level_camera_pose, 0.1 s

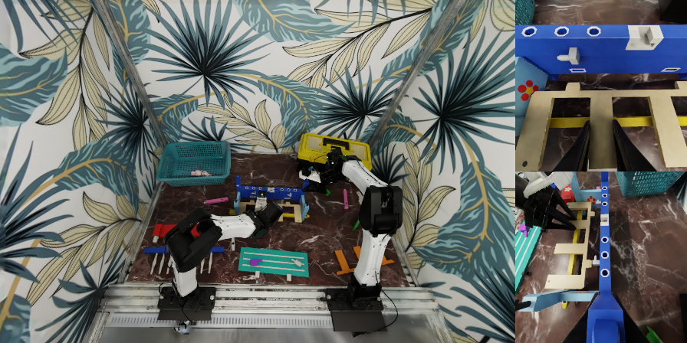R 231 771 531, -70 72 3, 4 -1 100, 18. L 32 836 442, 3 71 70, 100 0 -4, 30. Camera 893, 2 78 63, 100 -2 0
R558693383430572503504499600018 L508709360503571570600500496030

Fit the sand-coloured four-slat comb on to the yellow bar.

R558693383430572503504499600000 L508709361503571570600500496000
